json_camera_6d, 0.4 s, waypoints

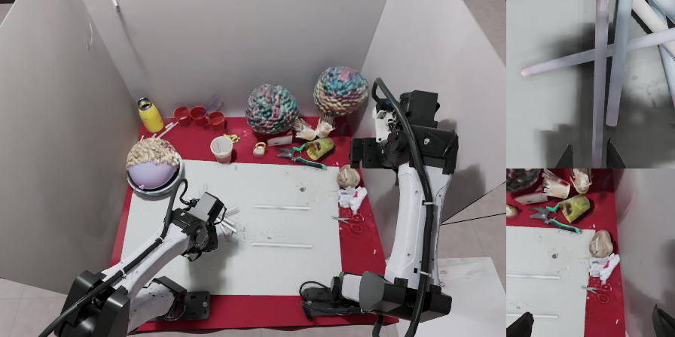R 279 -30 731, 1 1 100, 100 -1 -1, 92. L -150 222 906, -3 38 93, 99 -13 9, 24. Camera 931, -1 -49 -87
{"right": {"position": [0.279, -0.030, 0.731], "rotation": [-0.009, -1.000, 0.012, 1.000, -0.010, -0.008], "gripper": 0.092}, "left": {"position": [-0.150, 0.222, 0.906], "rotation": [-0.157, -0.917, 0.366, 0.987, -0.133, 0.091], "gripper": 0.024}}

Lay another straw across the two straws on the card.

{"right": {"position": [0.279, -0.030, 0.731], "rotation": [-0.010, -1.000, 0.011, 1.000, -0.010, -0.008], "gripper": 0.092}, "left": {"position": [-0.145, 0.222, 0.907], "rotation": [-0.150, -0.915, 0.375, 0.989, -0.133, 0.071], "gripper": 0.024}}
